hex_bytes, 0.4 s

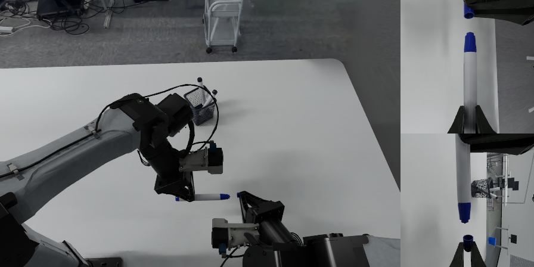R 100 552 144, -37 47 80, -1 -87 50, 10. L -23 553 150, 45 78 -43, 0 -48 -88, 14. Camera 698, 0 87 49, 100 0 0

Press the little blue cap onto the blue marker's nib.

86D7B784A8067F27E9FFF7FC7DF81A808812810FFF
